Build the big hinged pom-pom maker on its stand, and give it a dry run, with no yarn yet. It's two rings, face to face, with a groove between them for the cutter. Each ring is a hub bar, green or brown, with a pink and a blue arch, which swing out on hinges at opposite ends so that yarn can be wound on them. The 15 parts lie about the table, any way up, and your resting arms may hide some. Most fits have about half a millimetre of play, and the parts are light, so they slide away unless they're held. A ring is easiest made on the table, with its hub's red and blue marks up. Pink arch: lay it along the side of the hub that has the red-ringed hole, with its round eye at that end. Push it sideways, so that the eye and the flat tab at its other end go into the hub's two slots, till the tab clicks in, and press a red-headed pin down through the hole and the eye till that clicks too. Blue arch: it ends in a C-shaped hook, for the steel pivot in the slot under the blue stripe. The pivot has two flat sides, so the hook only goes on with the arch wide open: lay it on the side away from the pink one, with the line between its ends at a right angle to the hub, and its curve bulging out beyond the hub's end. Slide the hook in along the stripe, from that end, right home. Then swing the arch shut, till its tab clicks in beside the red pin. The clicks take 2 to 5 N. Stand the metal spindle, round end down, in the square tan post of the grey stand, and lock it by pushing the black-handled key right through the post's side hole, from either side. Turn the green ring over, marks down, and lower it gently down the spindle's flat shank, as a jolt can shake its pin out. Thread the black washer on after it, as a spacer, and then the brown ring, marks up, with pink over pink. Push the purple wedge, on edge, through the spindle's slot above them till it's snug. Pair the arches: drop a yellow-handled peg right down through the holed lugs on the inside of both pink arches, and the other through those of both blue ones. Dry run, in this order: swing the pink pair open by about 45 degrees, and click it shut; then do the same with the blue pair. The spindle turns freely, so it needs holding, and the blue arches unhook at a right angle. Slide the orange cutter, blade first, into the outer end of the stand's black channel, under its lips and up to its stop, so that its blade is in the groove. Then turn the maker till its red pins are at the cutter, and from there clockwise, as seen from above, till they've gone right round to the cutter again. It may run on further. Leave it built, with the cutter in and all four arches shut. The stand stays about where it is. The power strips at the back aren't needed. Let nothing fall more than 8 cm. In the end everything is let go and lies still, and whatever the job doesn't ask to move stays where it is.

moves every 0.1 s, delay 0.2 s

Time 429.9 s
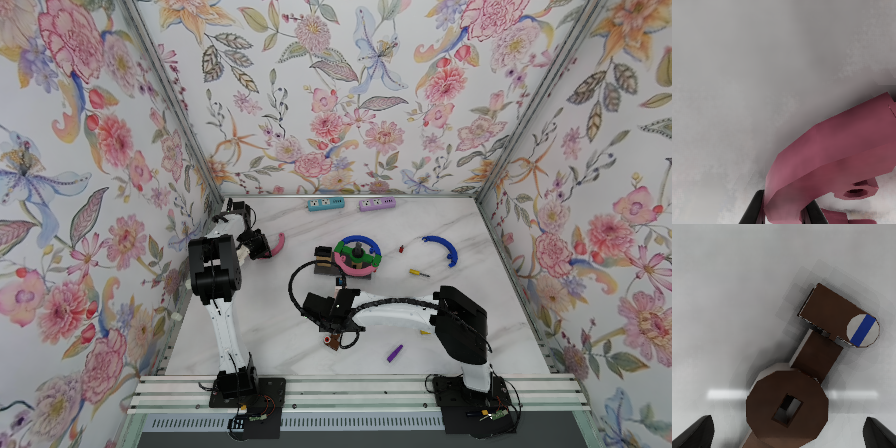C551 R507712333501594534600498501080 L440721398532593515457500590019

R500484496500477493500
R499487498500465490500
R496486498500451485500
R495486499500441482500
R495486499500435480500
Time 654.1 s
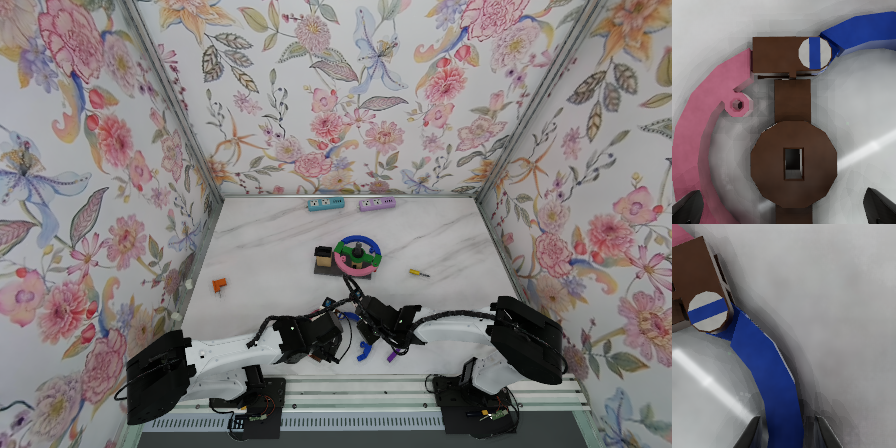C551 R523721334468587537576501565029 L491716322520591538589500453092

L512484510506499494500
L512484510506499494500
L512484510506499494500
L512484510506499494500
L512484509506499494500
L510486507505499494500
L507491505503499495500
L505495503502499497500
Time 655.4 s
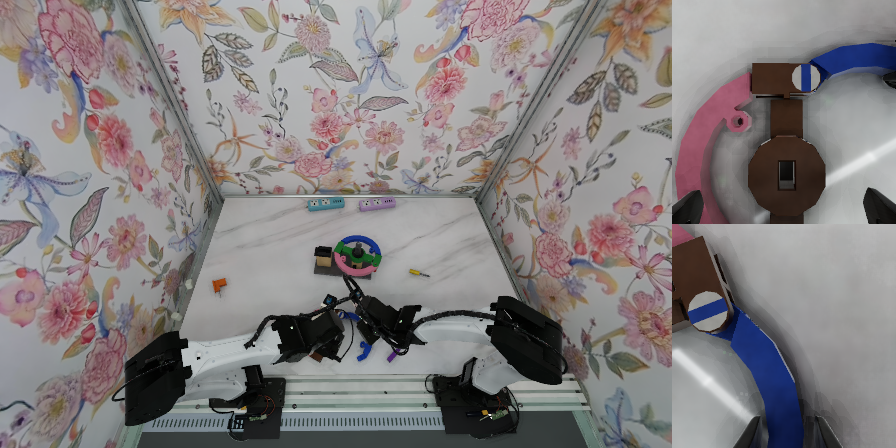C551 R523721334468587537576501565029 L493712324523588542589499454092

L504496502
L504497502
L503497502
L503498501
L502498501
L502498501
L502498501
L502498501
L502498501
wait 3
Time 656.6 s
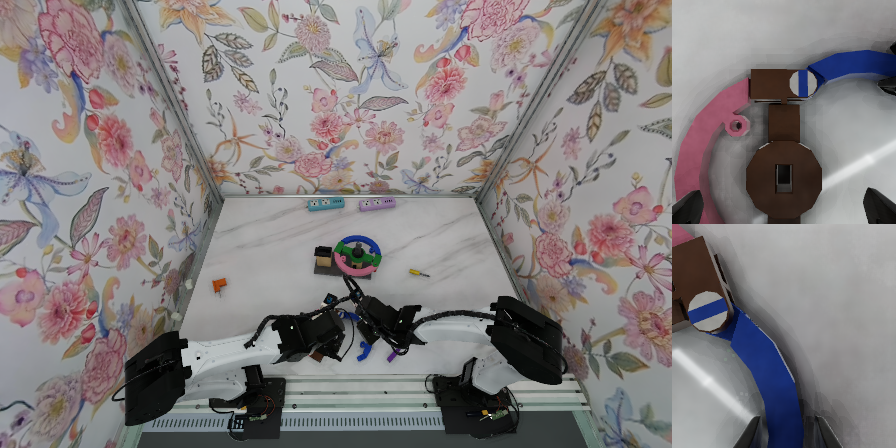C551 R523721334468587537576501565029 L494712325524587542589498455092

hold
R499500499500502500500 L495497507499498500500
R498500498500503500500 L490494515499495499500
R499500498500505500500 L483490525498491499500
R499500498500506499500 L478489530497489500500
R499500499500507499500 L477490528495490500500
R500500500500506499500 L478493524494492501500
R500500502501505499500 L480497519493493501500
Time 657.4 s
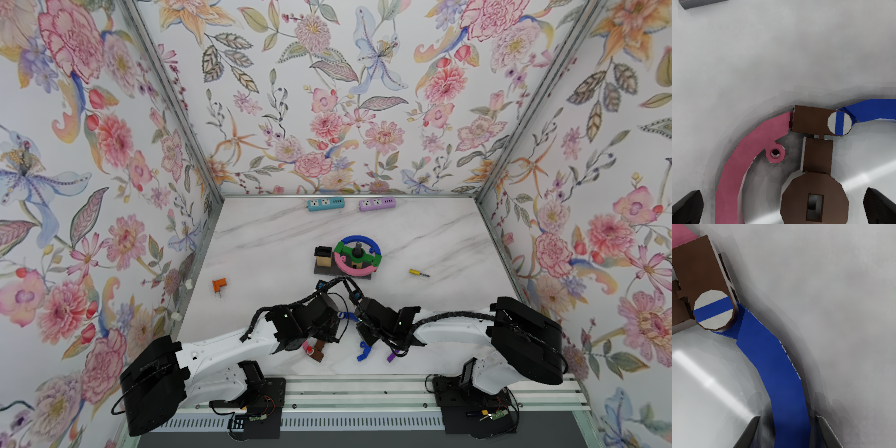C551 R523721333468587537577501564029 L490708333521586546594495465092

R499499503501504499500 L483500515493495502500
R499499503501503499500 L486502510493497502500
R499500502 L489503507494498502500
R498500502 L492505503494500501500
R498500502 L493505502495500501500
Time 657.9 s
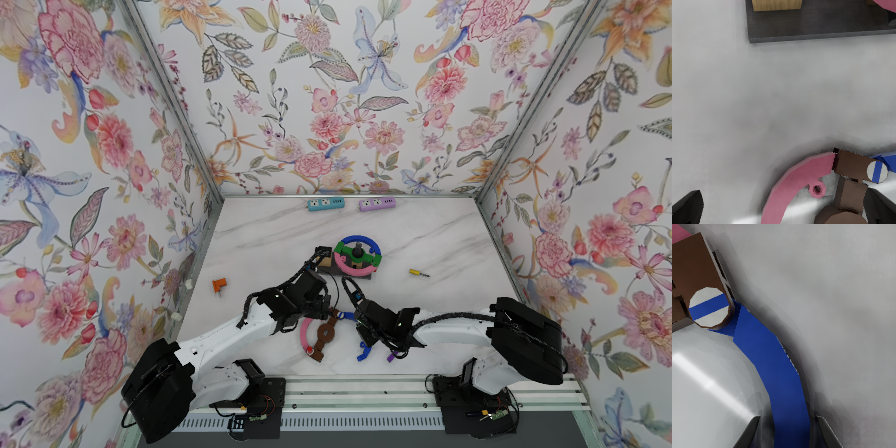C551 R523721332469587538579501561029 L483703344516586548598493480092

R498500502 L494505501495500501500
R498500502 L494504502495500501500
R498500502 L495504503495500501500
R498499502 L494504503495500501500
R499498502 L494504502495500501500
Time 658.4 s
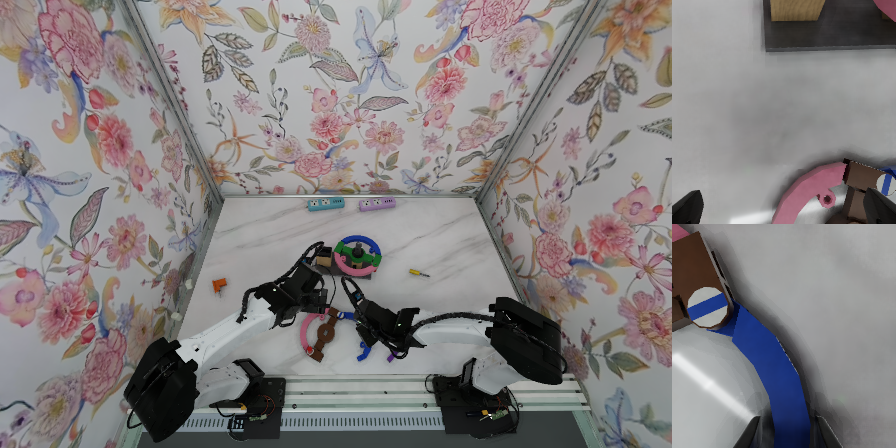C551 R523722332470587539579501561029 L480701348514587548599493485092

R500498501 L496505499495501501500
L497506497495501501500
L499507496495502501500
L499508495495502501500
L499507496495502501500
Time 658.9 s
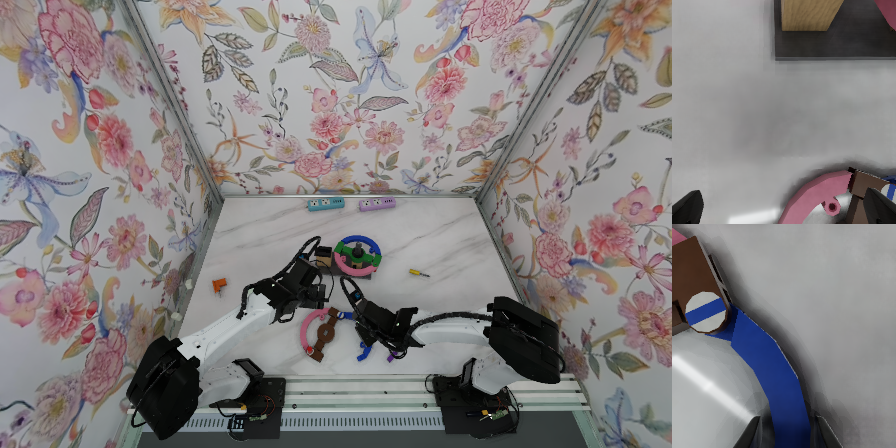C551 R523721333471587539580500560029 L479700350513587547599493487092

L499507496496502501500
L499507496496502500500
L498507496496502500500
L498507496496502500500
R499499501 L499507496496502501500
R499499501 L499507495496502501500
L499507495496502501500
L499507495496502501500
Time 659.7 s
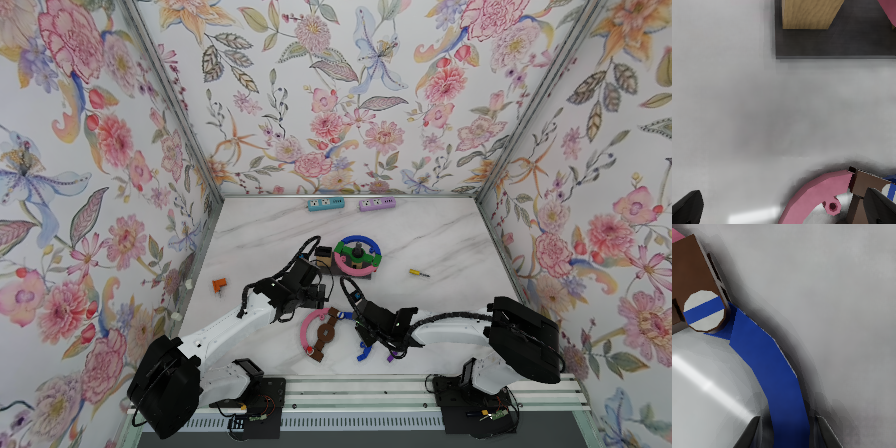C551 R523721333471587539580500560029 L479701350513587547599492488092

R498499498500503501500 L499507495496502501500
R496499496500506501500 L499507495496502501500
R495500492499512501500 L499506496496502501500
R496501491499518500500 L499505497497501500500
R498504490499522499500 L499503498
R499504491499525499500 L499502499
R501504492499526499500
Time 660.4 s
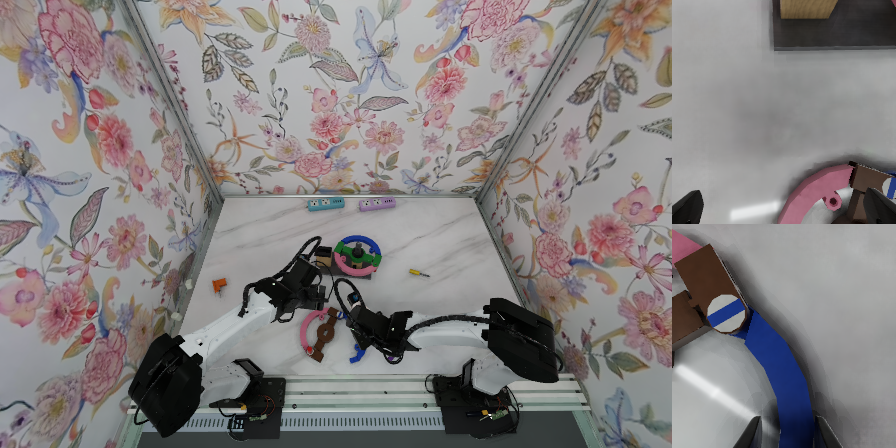C551 R520720330473587542586501552029 L479702349513589544599493486092

R502504493500527499500 L499501499
R503504493500527498500
R504505493500527498500 L499501499
R504505493500527497500 L499501499
R505505494500527497500 L499501499
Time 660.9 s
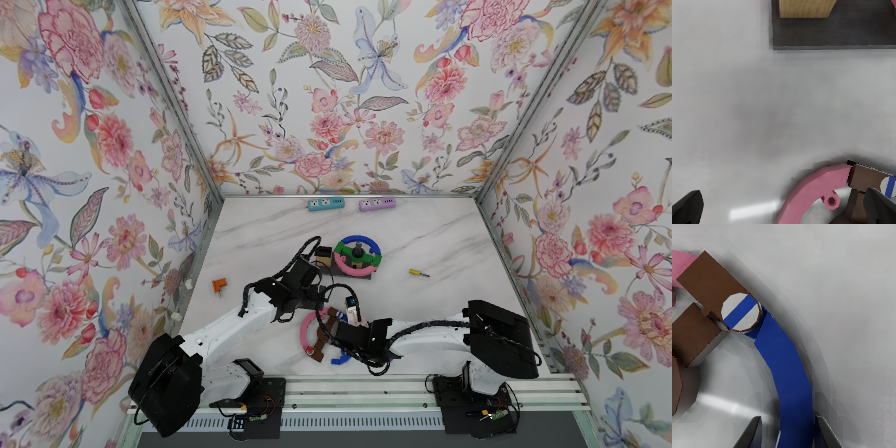C551 R515720326485587547597503526029 L479702349513589544599492486092

R505505494500526496500 L499501499
R506504495500525496500 L499501500
R510504497500519495500
R510505497500517495500
R510505497501516495500
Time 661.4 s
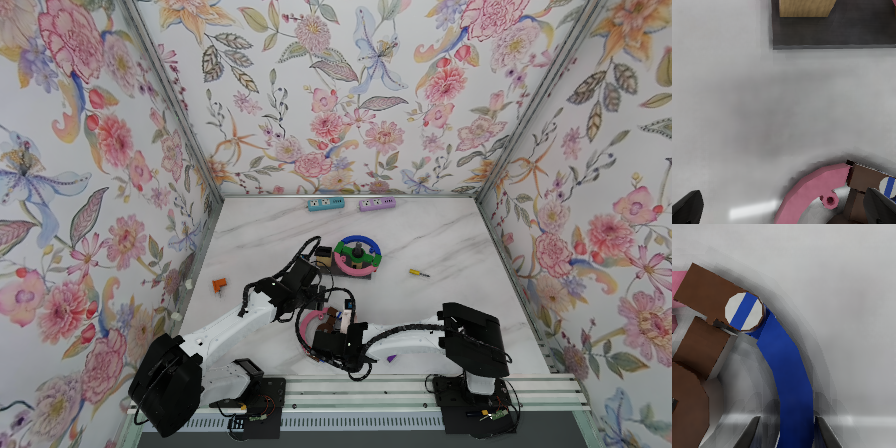C551 R510720323497587548600505497029 L479702349513589544599492486092

R507505497501516495500
R506504497501516495500
R506504497500516495500
R508504498500512495500
R512504498500507494500
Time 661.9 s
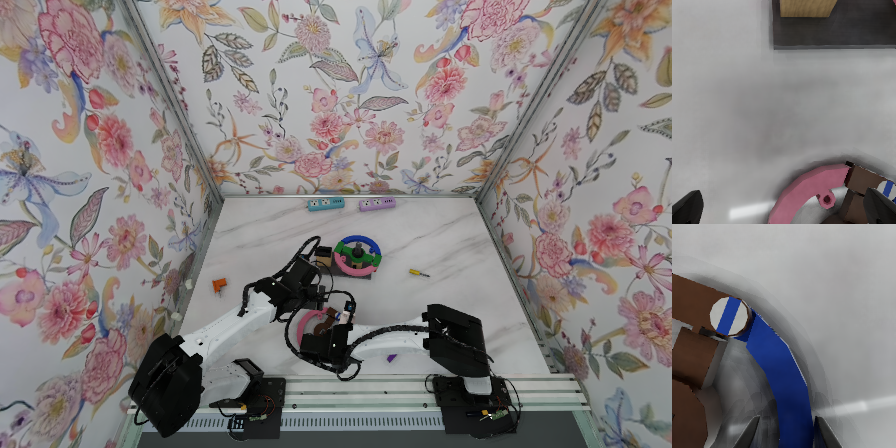C551 R508720322506588548597505478029 L479702349513589544599492486092

R514505498500504494500
R513505498500502494500
R512505499500501494500
R512505499500500494500
R512505499500500493500
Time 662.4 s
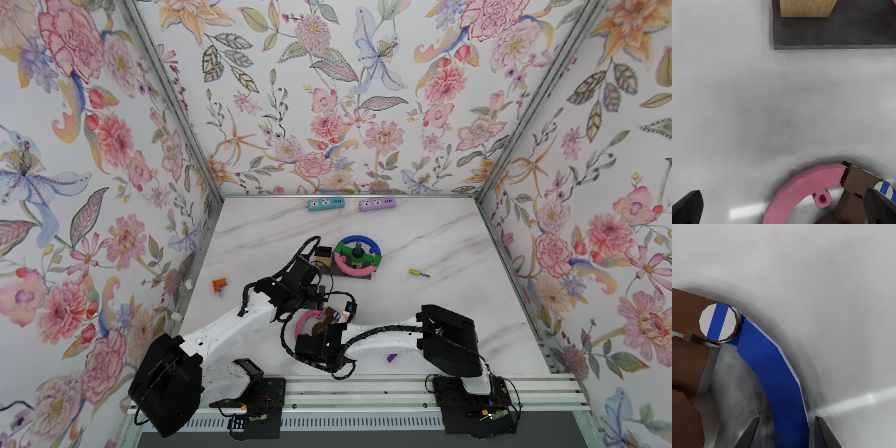C551 R507720322509588547595506470029 L479702349513589544599492486092

R512505499500500493500
R512505499500500493500
R511505499500500494500
R511505499500500494500
R510504500500500495500
R509504500500500495500
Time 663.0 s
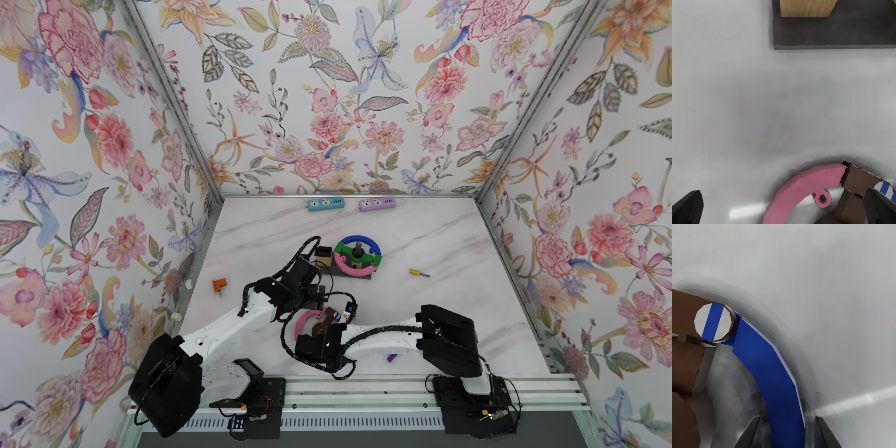C551 R508720322510588547595505470029 L479702349513589544599492486092

R509504500500500495500
R509504500500500495500
R508504500500500495500
R508504500500500495500
R507503500500500496500
R505501500
R505501500
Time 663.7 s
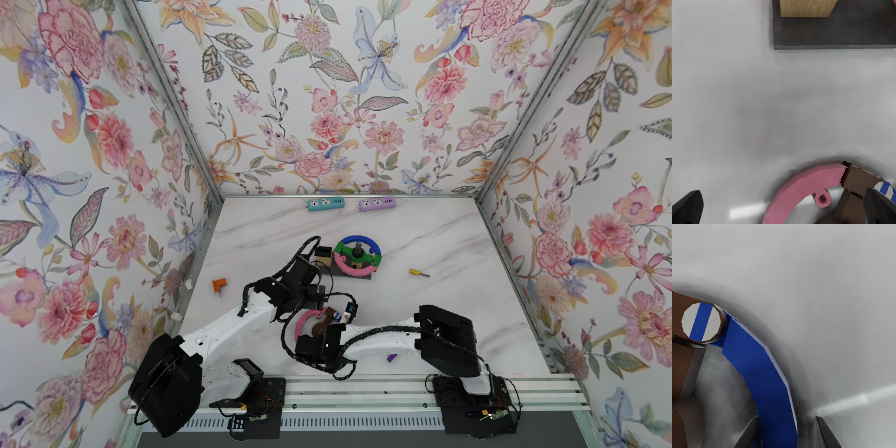C551 R509721322512588547595503470029 L479702349513589544599492486092

R505501500
R505501500
R505501500
R505501500
R504501500
R504501501
R503501501
R502501501
R502501501
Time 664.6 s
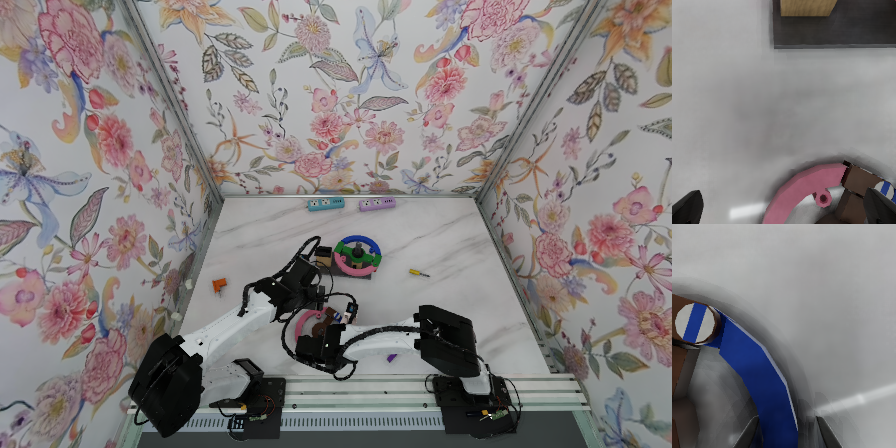C551 R510721321514587547595501470029 L479702349513589543599492486092

R502501501
R502501501
R502501501
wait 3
R501501501501500500510
R501500500500500500510
R501500500500500500506
hold
hold
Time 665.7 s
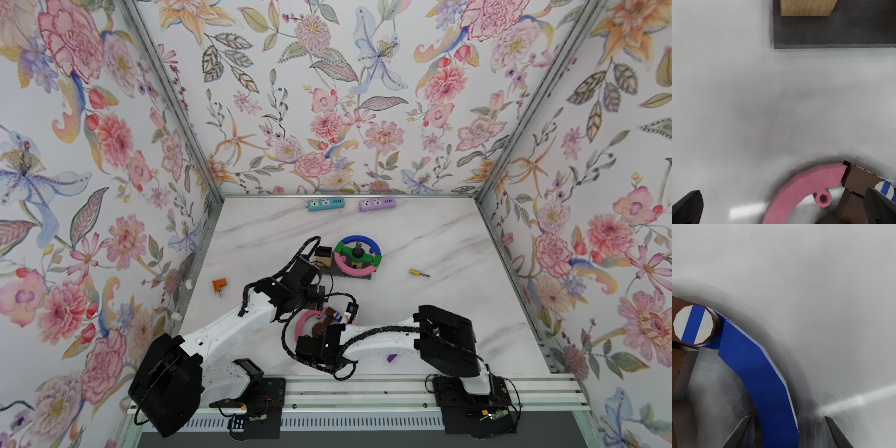C551 R510721322514587547595501470039 L479702349513589543599492486092

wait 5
R499501500
R497501500500502500500
R495500500
R492500499500504500500
R489498499500505501500
R488498499500505501500
R490498498500505501500
R491499497500505500500
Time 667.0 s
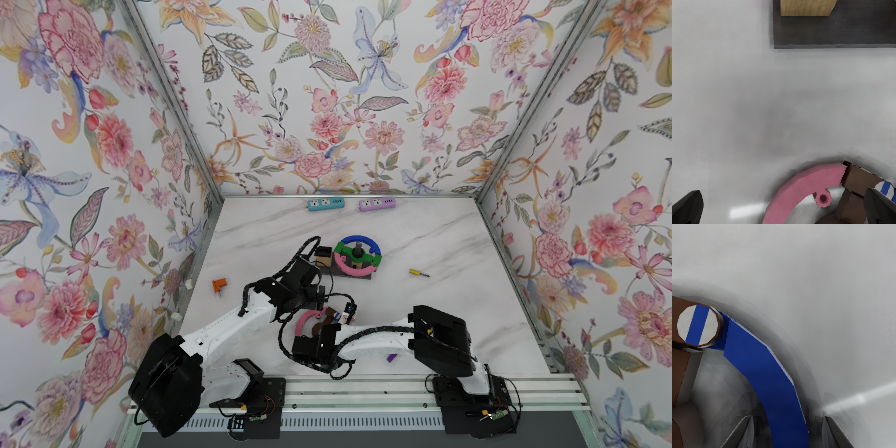C551 R508721322516587547594501466039 L479702349513589543599492486092

R492499497499504500500
R492499497499504500500
R495499498
R496499498
R497499497
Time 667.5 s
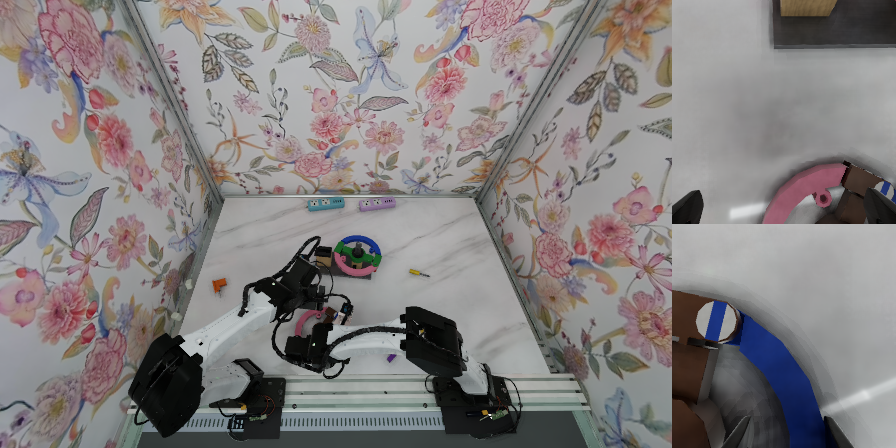C551 R506721322518587546592501462039 L479702349513589543599492486092

R497499497
R496500497
R496500497
R496500497
R496500497
R496500497
R496500497
R497500498
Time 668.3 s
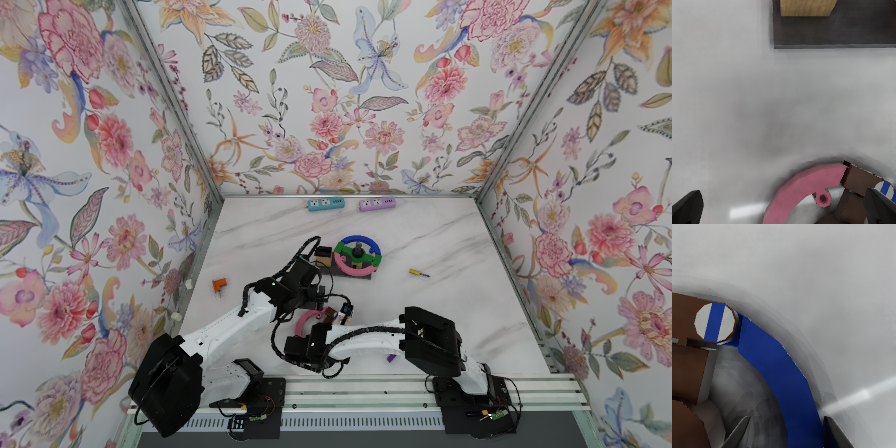C551 R506721322520586546592500460039 L479702349513589543599492486092

R498501498
R498501498
R498501498
R498501498
R498501498
R498501498
R498501498
R498501499
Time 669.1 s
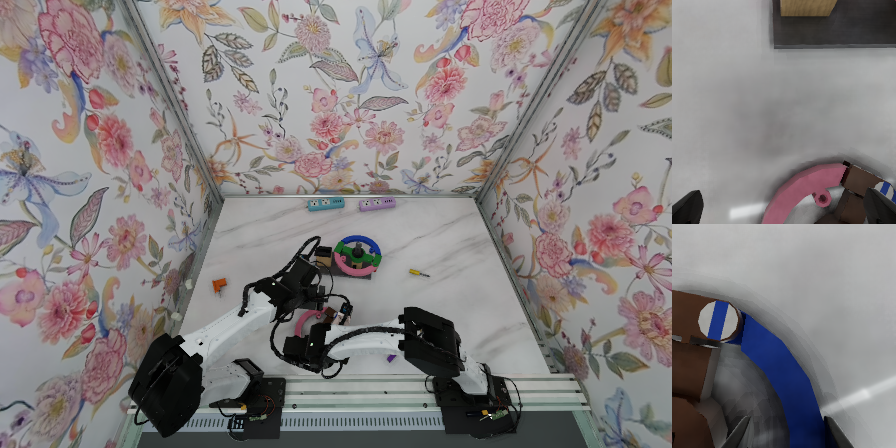C551 R505721322520587546592500460039 L479702349513589543599492486092

R499500499
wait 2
R499495499
R498489497
R498477495 L497501498499503502500
R498467494 L494502497498506503500
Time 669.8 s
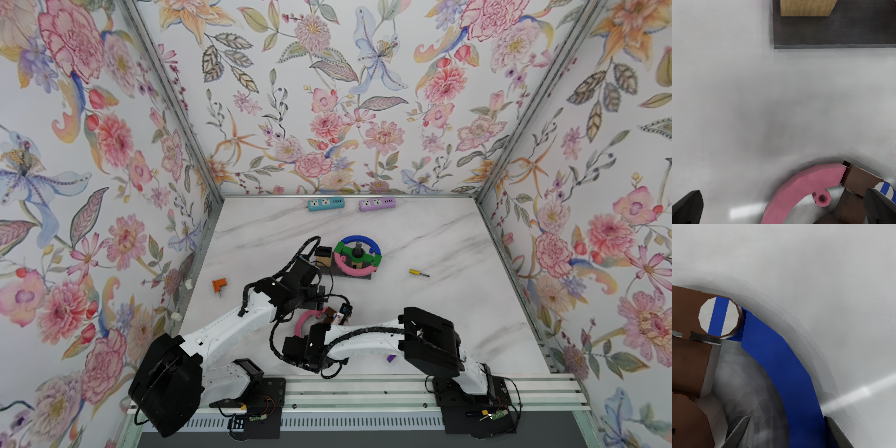C551 R505721321519587545592500460039 L479702349513589543599492486092

R509463498 L489504493495511505500
R520462502500502501500 L485506489492516506500
R536469508499503501500 L487507483491519507500
R545475512499504502500 L491506479491520507500
R547483515499504502500 L496505479492519506500
